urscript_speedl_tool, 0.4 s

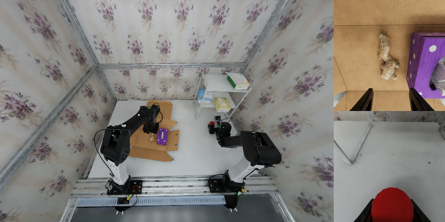R 383 750 476, -3 50 87, 100 0 3, 48. L -105 704 375, 0 100 0, 99 0 -16, 51. Camera 788, 0 77 64, 100 -1 0

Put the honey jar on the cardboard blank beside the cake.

speedl(in_tool([0.072, 0.001, -0.045, -0.01, 0.01, 0.00]), a=5) # right
rq_move(138) # right
speedl(in_tool([0.000, 0.000, 0.000, 0.00, 0.00, 0.00]), a=5) # left
rq_move(115) # left
